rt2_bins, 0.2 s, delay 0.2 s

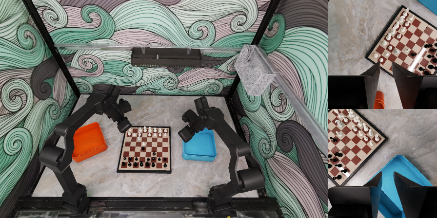R 327 -201 152, 30 28 -91, 67 -74 -1, 21. L 371 139 163, 21 -32 -93, -83 -55 0, 22. Camera -140 -52 867, 65 -2 -76, 0 -100 2

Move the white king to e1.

0 128 128 128 128 128 128 188 118 161 125 126 125 157 189
